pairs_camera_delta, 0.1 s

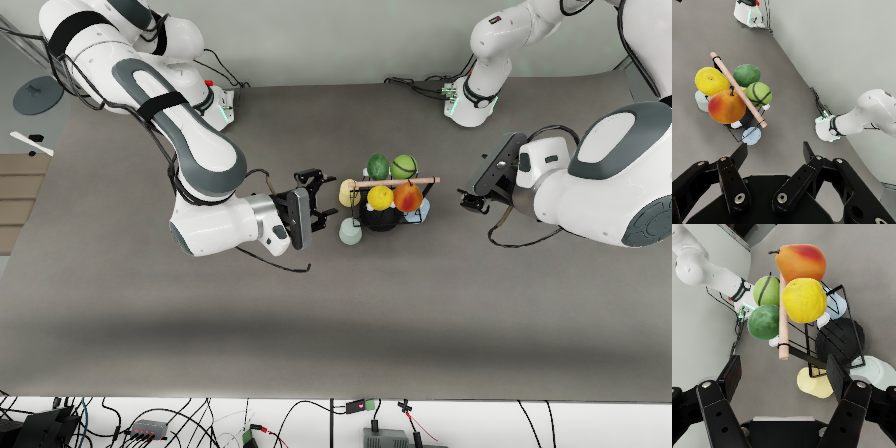R -4 -73 685, 76 -29 58, 5 92 39, 80. L 318 -115 647, -15 -32 93, 53 -82 -20, 88. Camera 936, -4 -34 -94

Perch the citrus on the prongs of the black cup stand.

R: position x=+1 y=+2 z=+2 rotation rx=+0.3 ry=+0.3 rz=-0.1 grip=-1 | L: position x=+0 y=+0 z=+0
